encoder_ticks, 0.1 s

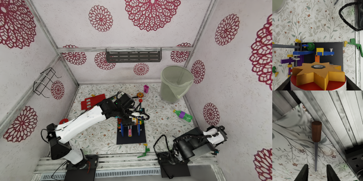R joints -72 76 43 -65 -8 52, 73 -456 66, 10 15 -98, -83 56 0, 31. L joints -56 95 94 -60 9 33, 201 -45 244, 14 -49 -86, -99 -1 -16, 72. Camera -116 -46 884, 65 -3 -76, -4 -100 0
1227,2909,2534,1312,1954,2642,31,1412,3124,3114,1369,2154,2421,72

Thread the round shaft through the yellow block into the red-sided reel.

1241,2913,2509,1345,1955,2657,30,1412,3124,3114,1369,2154,2421,30
